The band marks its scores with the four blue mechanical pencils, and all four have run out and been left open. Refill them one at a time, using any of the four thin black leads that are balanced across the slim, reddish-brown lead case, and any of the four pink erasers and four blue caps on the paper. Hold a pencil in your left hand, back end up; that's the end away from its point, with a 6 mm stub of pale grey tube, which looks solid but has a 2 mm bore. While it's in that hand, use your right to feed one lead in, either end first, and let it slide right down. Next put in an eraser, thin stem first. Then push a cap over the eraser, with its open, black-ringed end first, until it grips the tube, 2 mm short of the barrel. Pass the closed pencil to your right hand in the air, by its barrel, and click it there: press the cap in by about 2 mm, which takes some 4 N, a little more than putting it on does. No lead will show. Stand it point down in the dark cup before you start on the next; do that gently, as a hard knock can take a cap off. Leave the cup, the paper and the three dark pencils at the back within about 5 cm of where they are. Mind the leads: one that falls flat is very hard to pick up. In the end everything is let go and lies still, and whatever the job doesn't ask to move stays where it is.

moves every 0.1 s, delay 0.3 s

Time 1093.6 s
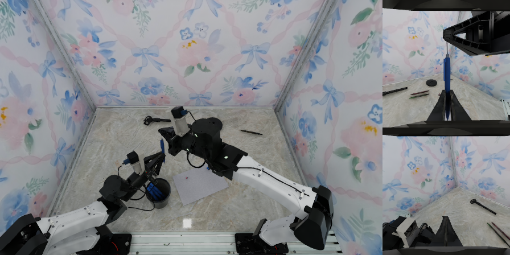C551 R475636354418519554558521579007 L476659346568476570567480428009

R501496498 L501504500
R501496498 L501504501
R504496496500499499500 L501504501
R507496494499498497500 L501505501
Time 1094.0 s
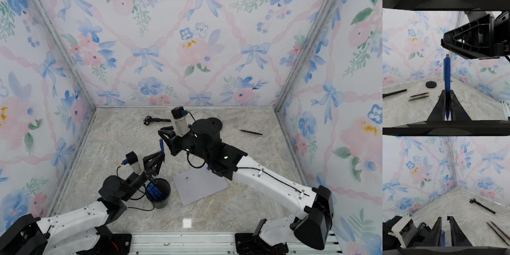C551 R475636354419519555558521578017 L476658346568474569566480428009

R515499489499495493500 L501504501
R523499486499493489500 L501502501
R530505483498490485500
R536511484498489482500
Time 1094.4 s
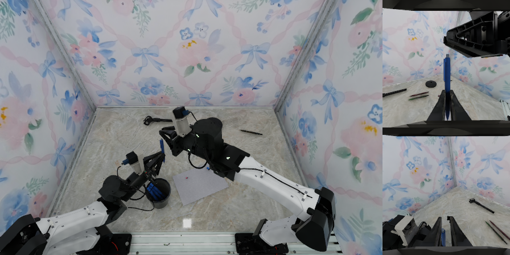C551 R478636352419522554558520579017 L476659346568476569566480428009

R530515486498489483500
R526527487496488481500
R524535488496487480500
R520533490496488483500
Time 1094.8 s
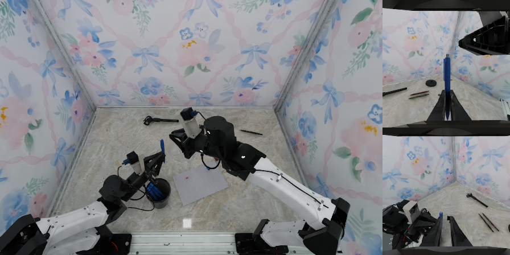C551 R488637349419532549556513582017 L476659346568477569566480428009

R519535491496487483500
R518538491496486482500
R516535493497487484500
R514541495496487482500
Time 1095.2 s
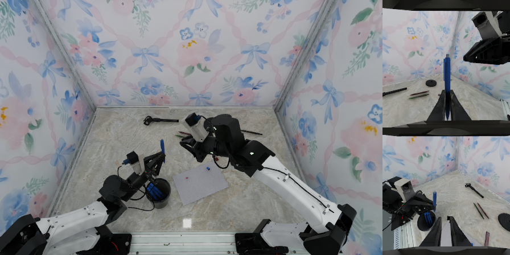C551 R494646348422548541550507586017 L476659346568476569566480428009

R512547497495486481500
R510544498494488483500
R509545499494488483500
R509546499495487482500
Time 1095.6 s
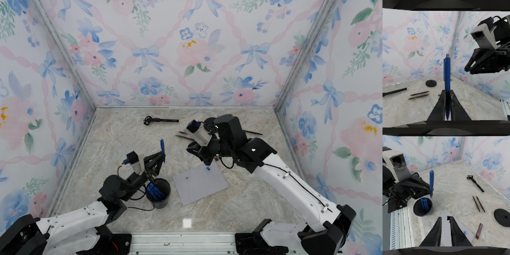C551 R500656347428561533542500591017 L476659346568476569566480428009

R508541499495489484500
R508544500495489483500
R508545502495489482500
R508541502495490483500
